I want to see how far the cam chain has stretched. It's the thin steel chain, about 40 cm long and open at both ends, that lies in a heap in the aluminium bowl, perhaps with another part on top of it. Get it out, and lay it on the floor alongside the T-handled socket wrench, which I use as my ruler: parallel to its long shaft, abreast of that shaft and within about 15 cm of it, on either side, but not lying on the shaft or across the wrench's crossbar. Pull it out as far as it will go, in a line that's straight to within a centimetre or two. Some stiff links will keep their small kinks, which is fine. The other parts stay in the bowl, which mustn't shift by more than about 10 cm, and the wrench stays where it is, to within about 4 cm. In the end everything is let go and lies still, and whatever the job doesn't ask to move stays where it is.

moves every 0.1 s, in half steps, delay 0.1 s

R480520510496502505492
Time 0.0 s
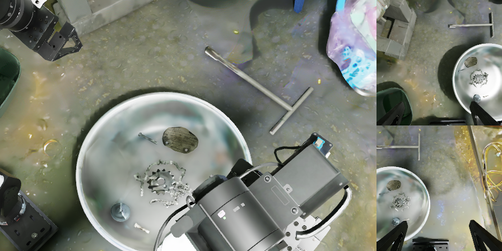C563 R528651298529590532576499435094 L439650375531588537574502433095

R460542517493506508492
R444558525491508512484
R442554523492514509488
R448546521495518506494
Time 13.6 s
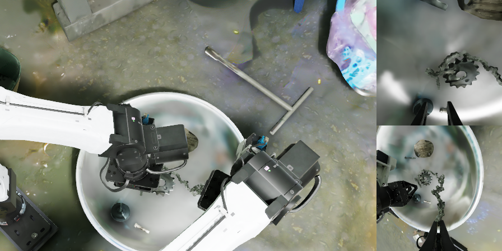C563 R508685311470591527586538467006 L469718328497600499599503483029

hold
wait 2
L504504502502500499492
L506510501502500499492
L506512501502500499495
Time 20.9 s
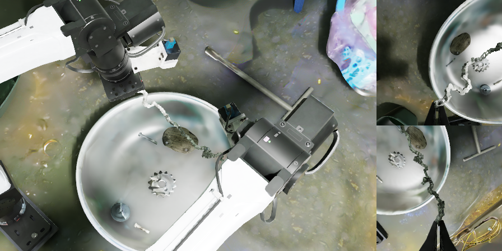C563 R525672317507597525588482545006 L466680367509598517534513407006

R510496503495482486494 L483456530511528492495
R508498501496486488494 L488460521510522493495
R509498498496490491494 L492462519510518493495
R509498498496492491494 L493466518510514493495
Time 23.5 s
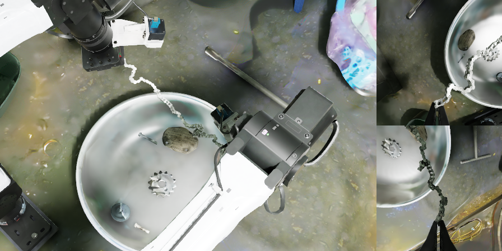C563 R528671320513596524579476557006 L462670377518596521514519403006

R552502563501492492494 L546516578507530502495
R539502546501494492494 L539526558502526506495
R539500546500494493494 L538528554502530506495
R542500546500494493494 L539520558503534508495
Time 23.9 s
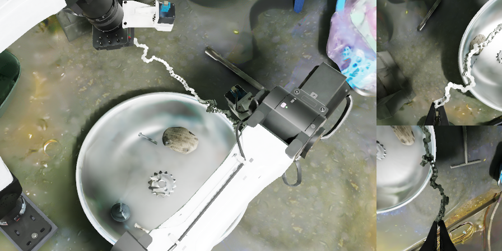C563 R535672330514596526575473560006 L468670388521595523502524403006

R537498540498494494494 L534518552502528506495
R536508535495494496494 L532528553502532509495
R538508537492492496494 L531534552500536513495
R542522543490492497494 L536546561499540516495
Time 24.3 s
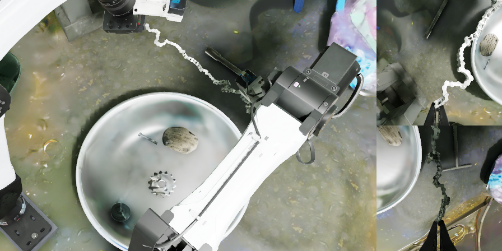C563 R541671339517595528572469562006 L473669396523594526489529405006

R540544540486492498494 L536566561497542520495
R523542518486494501494 L519568536493532518495
R518552511484494502494 L515580526492530519495
R519558508484494502494 L512586523492530519495
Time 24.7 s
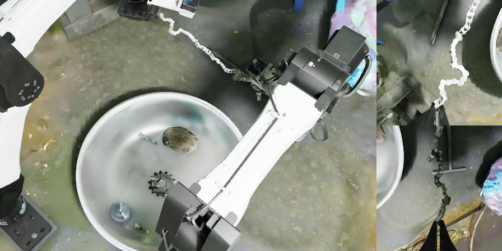C563 R547677348517595525568470567006 L480675406522595524470530410006

R525566514486494501495 L517592532494530519495
R524582512482496503494 L513608530491528522495
R523588510482496503495 L510616527491528522495
R519578508485496504495 L505608524492524519495
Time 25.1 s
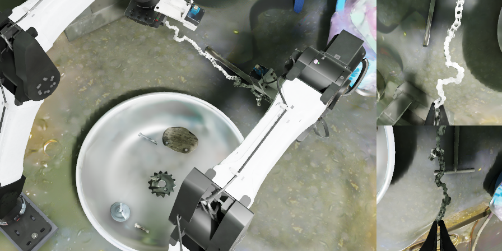C563 R550687351514597520567476571006 L482685410519596520456526414006

R514578499485496504495 L499608518490522520495
R514580495484496505495 L492612513488520521495
R512582489482496506495 L486618508484518522495
R507598482476496511495 L484626505481516524495
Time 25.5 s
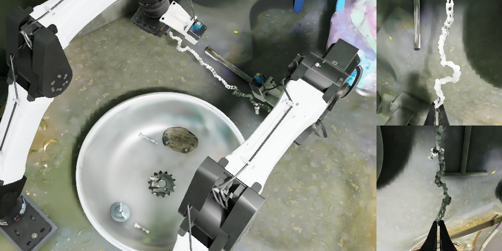C563 R551700353511599513565483574006 L484698413514598515444520420006

R506600478475498514495 L481628502478514527495
R508588477477498512495 L480620500479512526495
R506564475480498510495 L478596497481510522495
R507548470483500508495 L471578492483506520495
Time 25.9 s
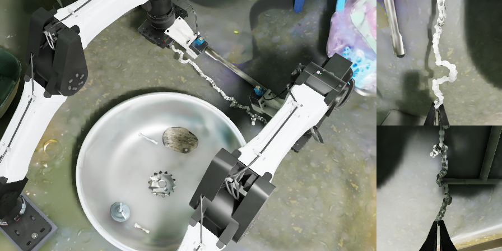C563 R552715354505600506564492576006 L484713414508599508438511423006

R508538467484500505495 L471566494485504516495
R506536465484502505495 L471564494486502515495
R508538464485502506495 L470568493486502515495
R511538464485502506495 L471566492486500515495
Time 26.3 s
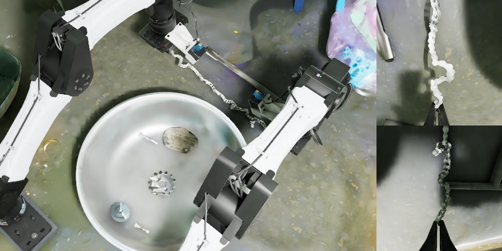C563 R552719353504600504563495577006 L484716415506600506436509424006

R511526464488502504495 L471560492488500514495
R512522463488504504495 L471562492488500514495
R513524460488504504495 L470562493488500514495
R514528459488504504495 L465564494488498514495
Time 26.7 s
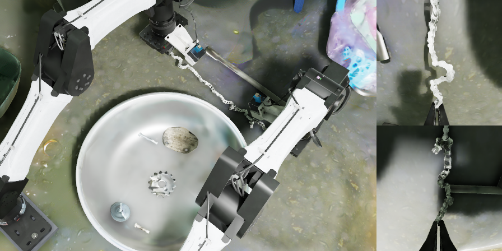C563 R553721353503600503563496578006 L484718415506600506435508424006

R515532456488504504495 L464568495486498515495
R515532456488504504495 L464566492486498515495
R513528458488506504495 L465558494488498514495
R514520459490506503495 L467550492490498513495
